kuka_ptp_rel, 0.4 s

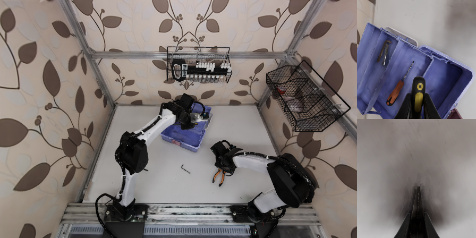R joints 32 88 39 -32 18 61, 238 -210 15, 28 -17 -94, -50 -87 0, 16. L joints -36 120 114 -53 9 52, 412 -23 190, 33 -43 -84, -94 -8 -33, 16. Camera -127 45 885, 64 1 -77, 1 -100 -1

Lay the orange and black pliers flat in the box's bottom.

R: PTP_REL {A1 0.05, A2 -3.39, A3 2.98, A4 -6.59, A5 0.06, A6 0.08}
R: GRIP(7.0)
L: PTP_REL {A1 1.51, A2 8.62, A3 12.70, A4 -1.44, A5 2.42, A6 13.68}
L: GRIP(0.2)
